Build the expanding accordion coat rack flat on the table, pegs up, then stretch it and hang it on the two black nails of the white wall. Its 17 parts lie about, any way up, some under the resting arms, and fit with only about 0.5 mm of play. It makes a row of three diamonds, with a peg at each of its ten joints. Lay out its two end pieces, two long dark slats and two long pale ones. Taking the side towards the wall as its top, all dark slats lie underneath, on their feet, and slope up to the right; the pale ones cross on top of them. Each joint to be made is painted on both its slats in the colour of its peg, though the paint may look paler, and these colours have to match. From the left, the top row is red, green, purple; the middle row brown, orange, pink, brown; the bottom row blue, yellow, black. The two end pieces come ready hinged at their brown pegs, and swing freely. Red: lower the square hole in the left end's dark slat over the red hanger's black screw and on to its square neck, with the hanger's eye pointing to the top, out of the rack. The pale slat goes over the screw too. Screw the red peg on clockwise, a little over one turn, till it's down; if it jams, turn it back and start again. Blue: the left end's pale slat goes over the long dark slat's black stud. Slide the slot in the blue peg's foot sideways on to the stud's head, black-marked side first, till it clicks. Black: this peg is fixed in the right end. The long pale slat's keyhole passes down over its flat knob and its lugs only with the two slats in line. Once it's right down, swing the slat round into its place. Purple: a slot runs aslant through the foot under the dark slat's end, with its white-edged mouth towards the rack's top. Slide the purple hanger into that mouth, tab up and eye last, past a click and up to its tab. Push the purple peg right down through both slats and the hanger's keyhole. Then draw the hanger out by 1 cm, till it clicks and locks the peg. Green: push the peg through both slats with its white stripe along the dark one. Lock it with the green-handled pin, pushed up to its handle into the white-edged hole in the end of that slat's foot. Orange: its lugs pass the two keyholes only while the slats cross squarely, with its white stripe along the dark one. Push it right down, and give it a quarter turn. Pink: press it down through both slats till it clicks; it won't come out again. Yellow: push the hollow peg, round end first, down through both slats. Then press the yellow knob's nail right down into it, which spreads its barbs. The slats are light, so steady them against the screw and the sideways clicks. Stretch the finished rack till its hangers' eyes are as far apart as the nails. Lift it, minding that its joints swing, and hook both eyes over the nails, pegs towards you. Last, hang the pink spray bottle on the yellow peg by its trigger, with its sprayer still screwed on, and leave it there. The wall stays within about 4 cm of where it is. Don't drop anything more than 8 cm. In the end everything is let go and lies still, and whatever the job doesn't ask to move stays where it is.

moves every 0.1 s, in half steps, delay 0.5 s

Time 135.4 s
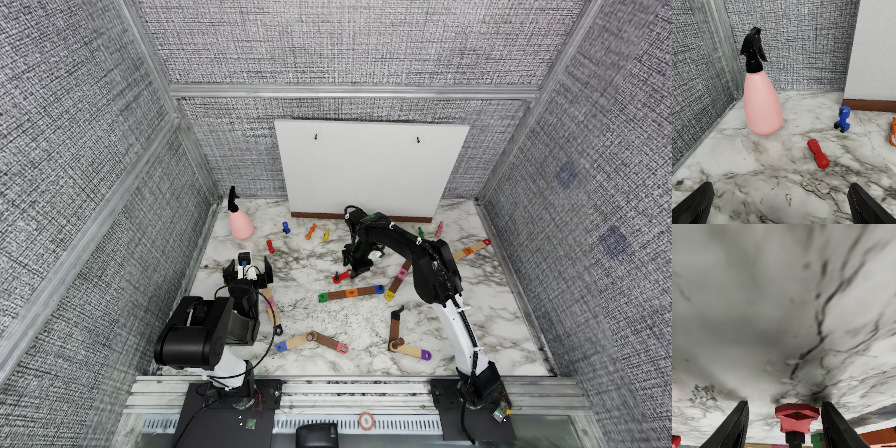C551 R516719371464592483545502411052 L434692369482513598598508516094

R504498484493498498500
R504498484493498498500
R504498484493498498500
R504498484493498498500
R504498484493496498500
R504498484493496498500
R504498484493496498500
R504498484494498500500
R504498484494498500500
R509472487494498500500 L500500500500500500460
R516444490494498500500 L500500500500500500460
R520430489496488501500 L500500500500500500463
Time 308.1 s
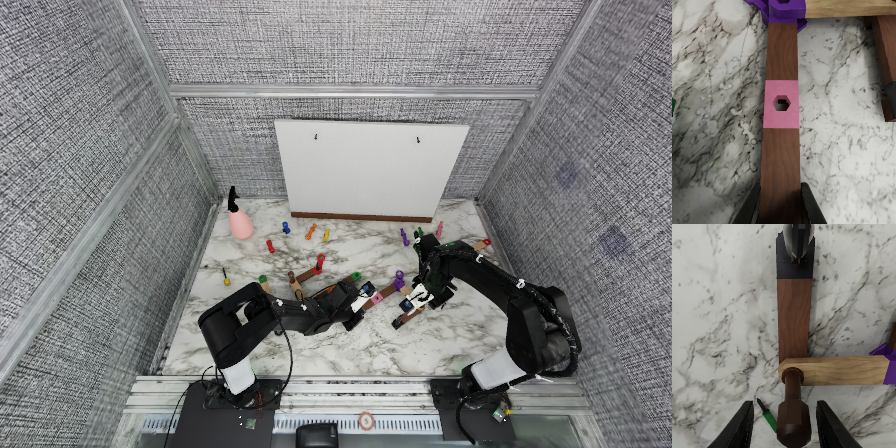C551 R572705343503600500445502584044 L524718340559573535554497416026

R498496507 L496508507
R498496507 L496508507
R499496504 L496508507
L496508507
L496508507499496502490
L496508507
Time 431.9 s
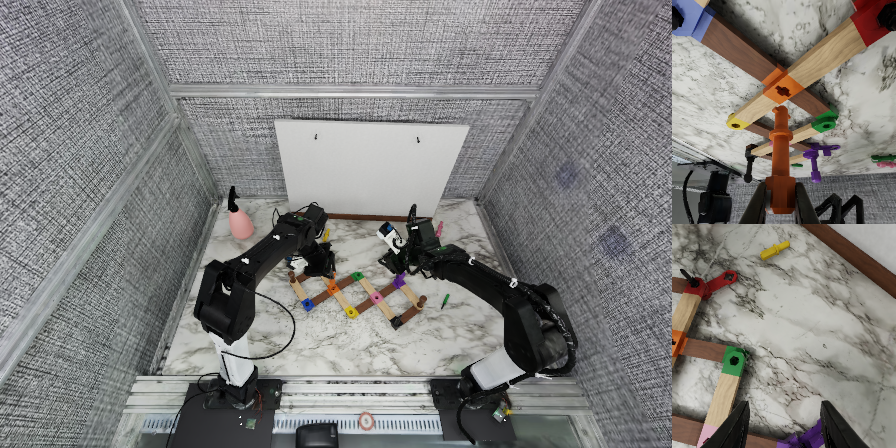C551 R546692375455577546571499570050 L503690354546589496517496598019

L500520502
L500512500
hold
hold
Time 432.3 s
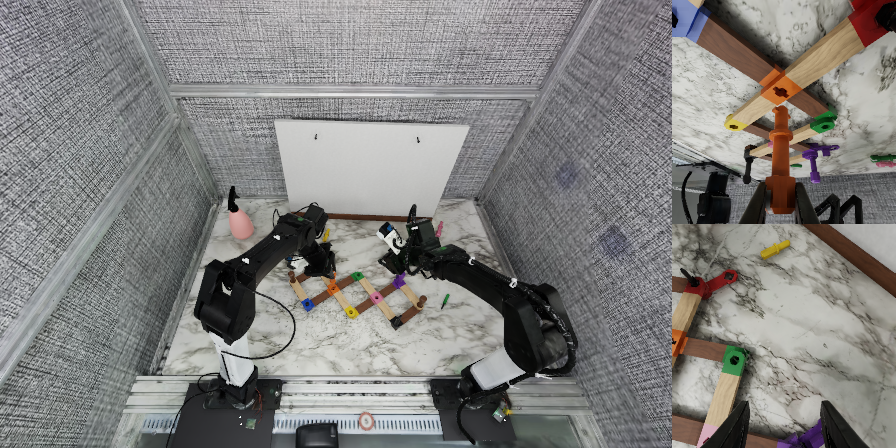C551 R546692375455577546571499570050 L503690355546589497517495598019

hold
hold
L502500500
L504504499
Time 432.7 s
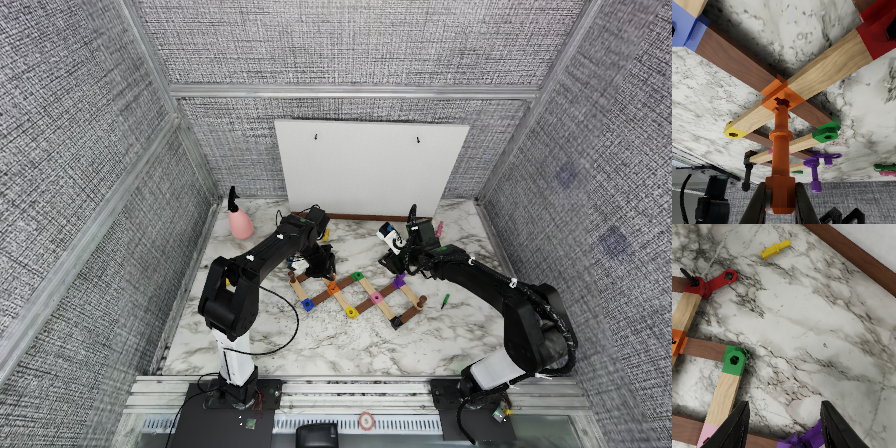C551 R546692375455577546571499570050 L503693355545589494517498599019

L506506499
L506508499
L506506499
L504504501
L502504501
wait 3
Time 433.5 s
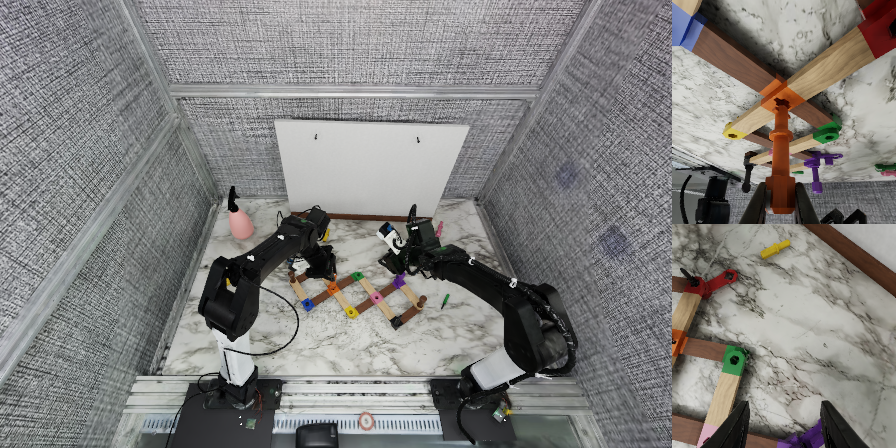C551 R546692375455577546571499570050 L503694355545589495517497598019

hold
L500506498
L501508498
L500510498
L502508500
L500508500
L500508500
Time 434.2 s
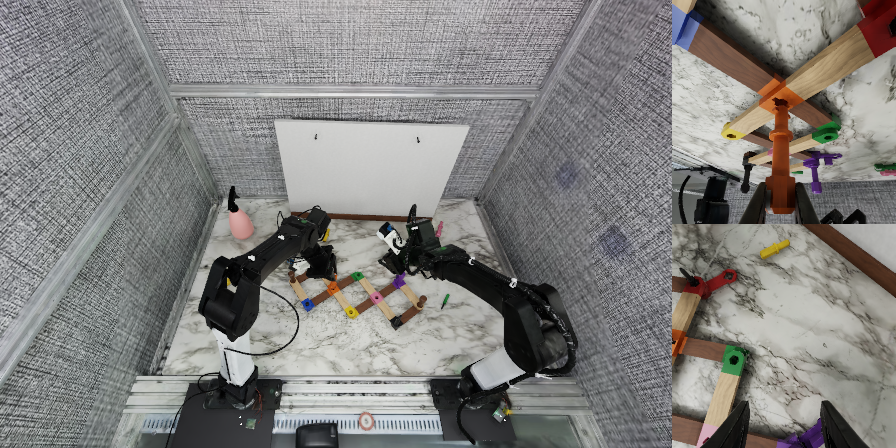C551 R546692375456577546571499570050 L504694355545589495517497599019

L500508500
L500508500
L500506500
hold
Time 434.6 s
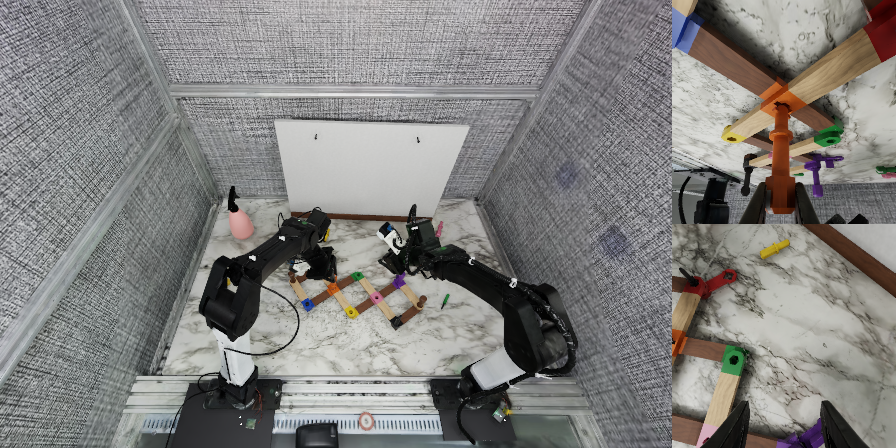C551 R546692375456577546571499570050 L504696354545589495517498599019

hold
hold
hold
L498502499
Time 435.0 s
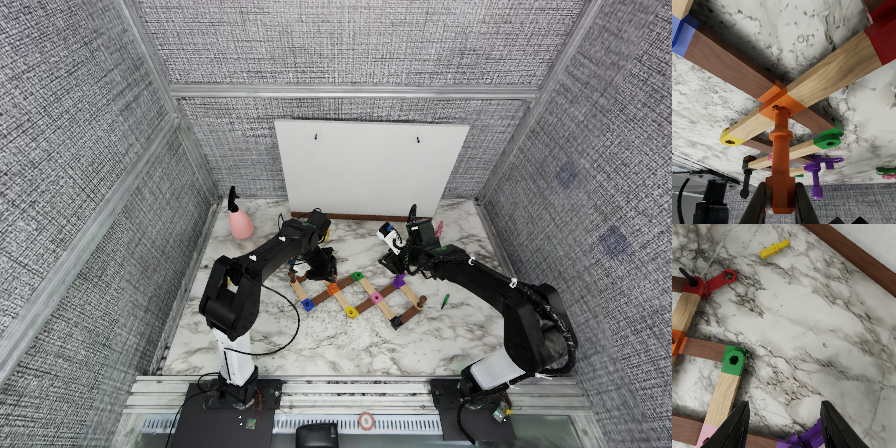C551 R546692375456577546571499570050 L504697354545589495517497599019

L498504499
L498506499
L498508499
L498508499
L498508500
L498504500
hold
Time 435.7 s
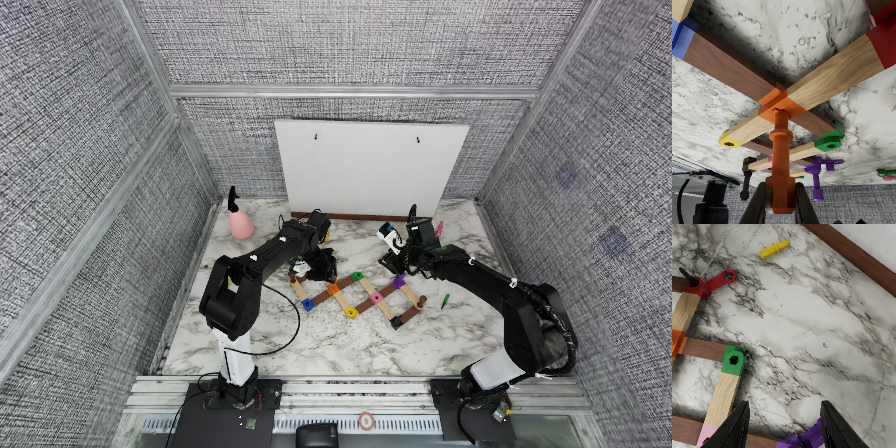C551 R546692375456577546571499570050 L504697354545589495517497599019

hold
hold
L498502500
L498506500
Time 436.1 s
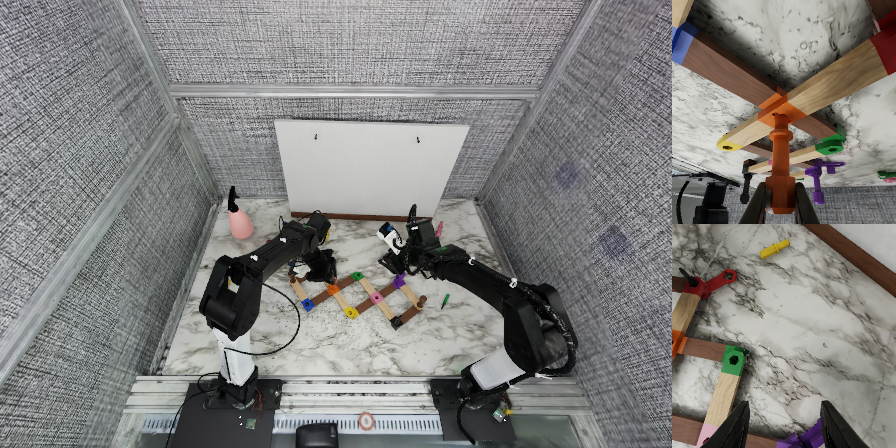C551 R546692375456577546571499570050 L504699354545589495517497599019

L498508500
L498508500
L498506500
L500506500
L500504500
hold
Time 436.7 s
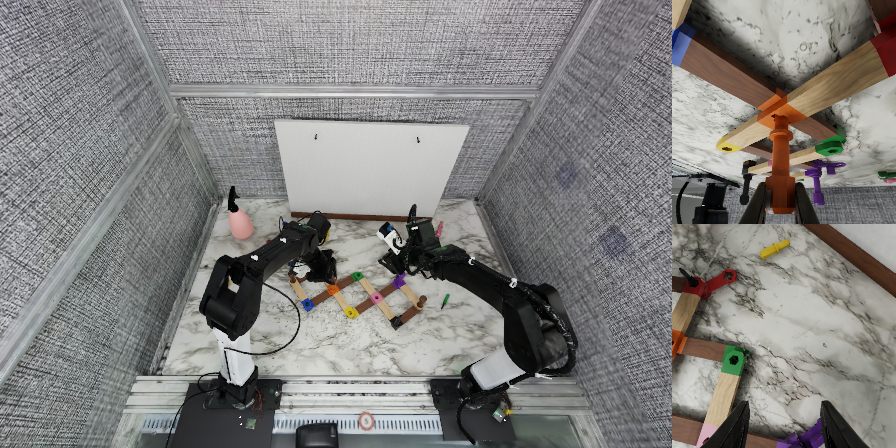C551 R546692375456577546571499570050 L504699354545589495517497599019

hold
hold
hold
L500502500
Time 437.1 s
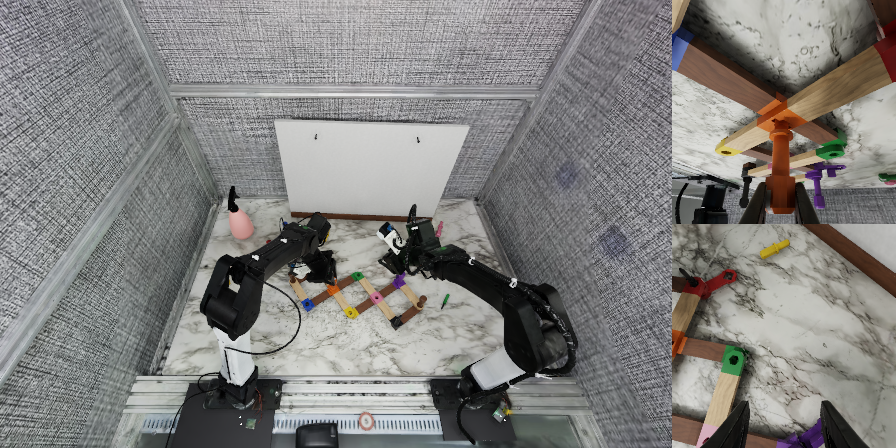C551 R546692375456577546571499570050 L503700354545589495517497599019

L500506500
L500508500
L500508498
L500506498
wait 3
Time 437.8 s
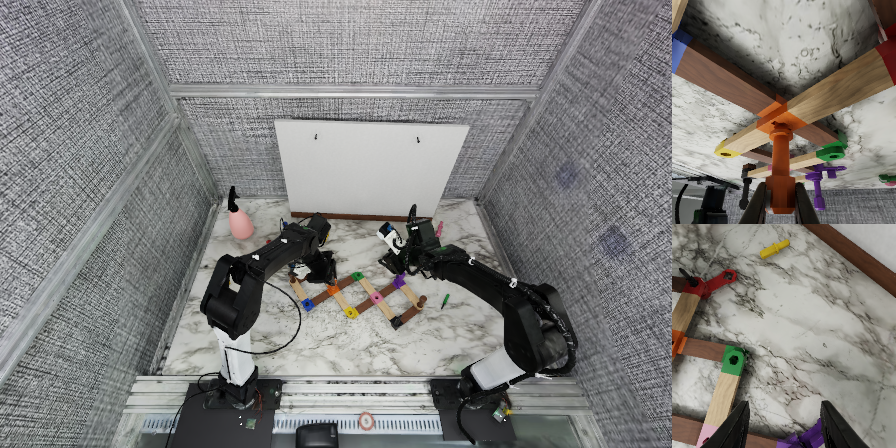C551 R546692375456577546571499570050 L503701354545589495517497599019

L500498500500500500517
L500498500500500500517
L500498500500500500513
hold
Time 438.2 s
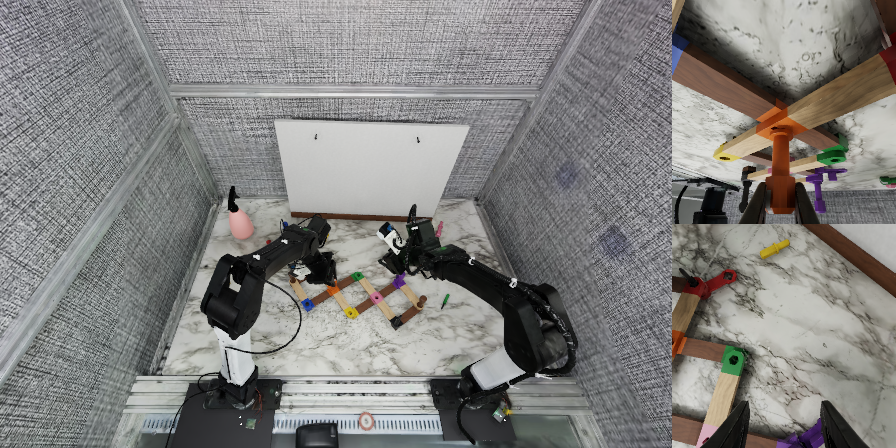C551 R546692375456577546571499570050 L503702354545589495517497599019

hold
hold
hold
hold
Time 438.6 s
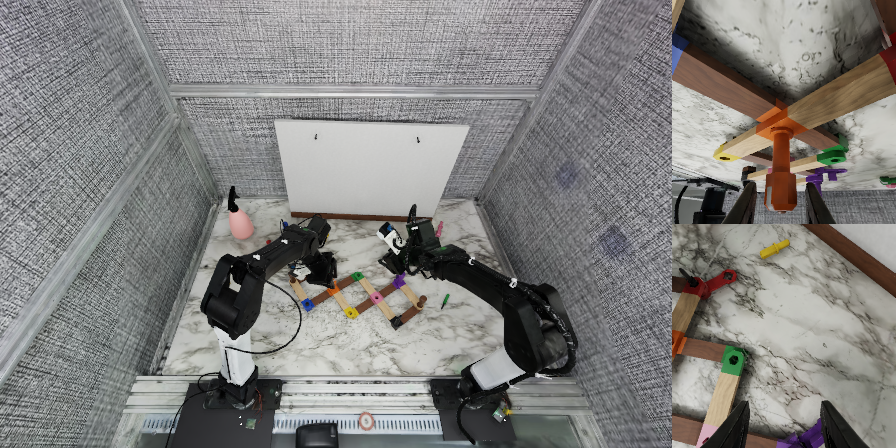C551 R546692375456577546571499570050 L503702354545589495517497599034

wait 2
R525506518498514499494 L501500498502500510500
R550512535498530499494 L501502498504502517500
R551514537498530499500 L500502502504500517500
R557518543499534496500 L501500506505500521500
R561526544497538497500 L496500509506498525500
R551526539497532497500 L496500507505498521500
R558524543500536498500 L493502506506498525500
R562524548500540498500 L493502504505498528500
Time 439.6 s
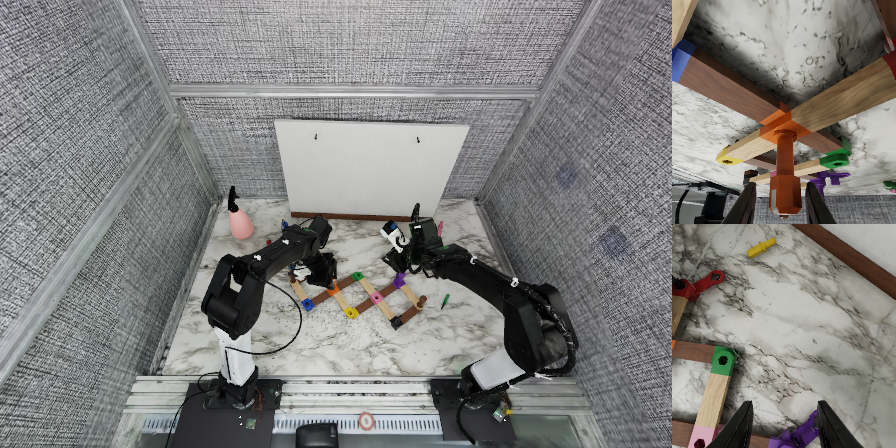C551 R551692378459577549576499565045 L503702353541591495518498598035

R552520540500534498500 L493502506506496523500
R557522545500538498500 L493502506506496525500
R561516553504540499500 L489502507507496527500
R552510549504534501500 L492500508506496523500
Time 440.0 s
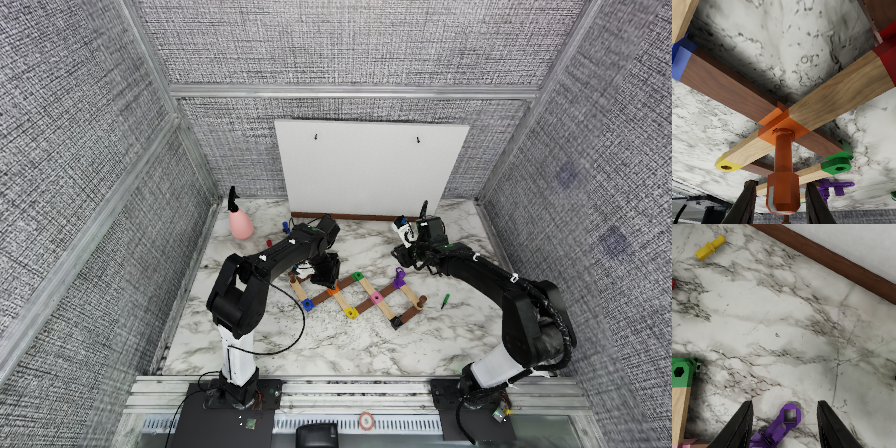C551 R561695383470578555587498549045 L504703353532595496520497598035

R558506555506538500500 L493500506506498525500
R561502561510540499500 L489500505507498529500
R549498555510534499500 L491500506506498525500
R558504555510538499500 L491500504504496517500
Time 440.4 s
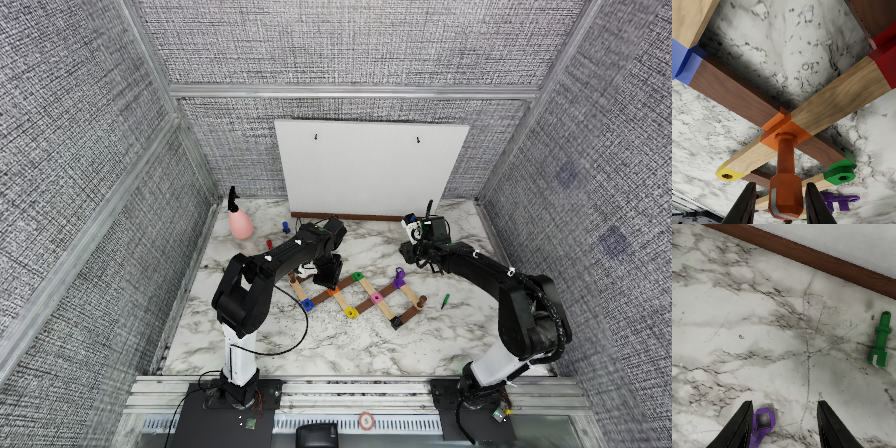C551 R570699388481579558595498533045 L504703353521598498521498598035

R562504558510542499500 L489498505503496512500
R553500554510536499500 L489496507504496507500
R562502556510538499500 L493496506503496505500
R566504557512542499500 L496496507503498505500
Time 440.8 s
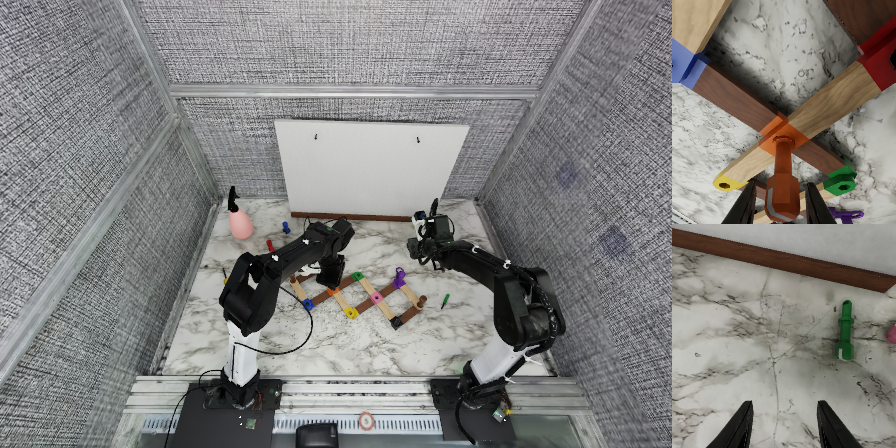C551 R579702393493578562599498515045 L505704353511599500522498597035

R557502552510534499500 L497496505
R558504549510536499500 L499498504
R556502548510536499500
R554502550512536499500
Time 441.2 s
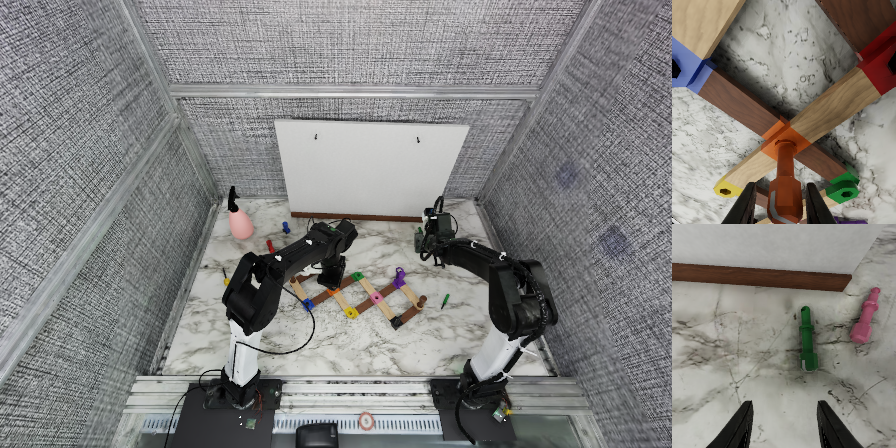C551 R587703398504577564600498497045 L504704353508600500522498598035

R540502537510526499500
R537502530508522498500
R532500529508520498500
R533500533508520498500
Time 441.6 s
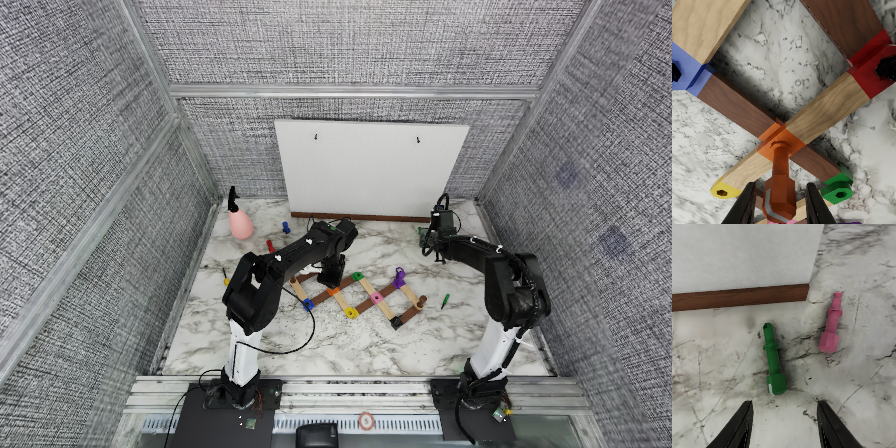C551 R595705404514575564598498480045 L503704354506600502521497598035

R530502529508518498500
R527502526506516499500
R525502525505516497500
R523500525505514497500
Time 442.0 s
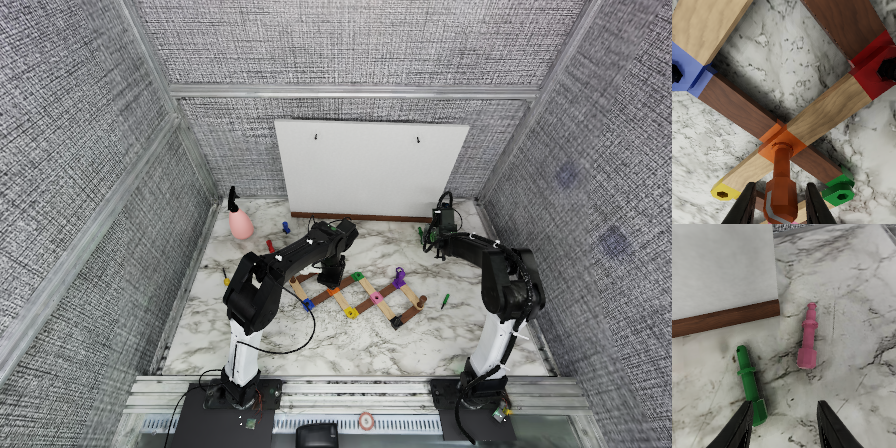C551 R601706407522574564595499469045 L503704354506600502521497598035

R524502523505514497500
R521502519505512497500
R517502516503510497500
R512500515503508497500
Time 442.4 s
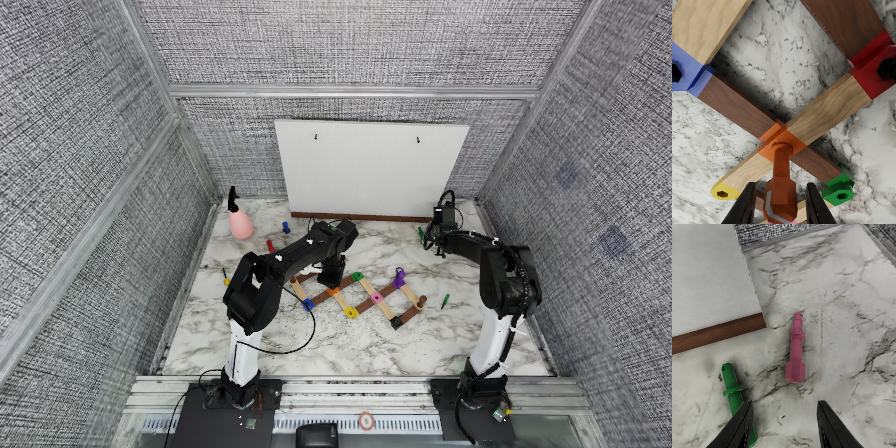C551 R604707410526572564593500463045 L503704354506600502521497598035

R508500515503506497500
R507500513503504497500
R507502511
R506502509
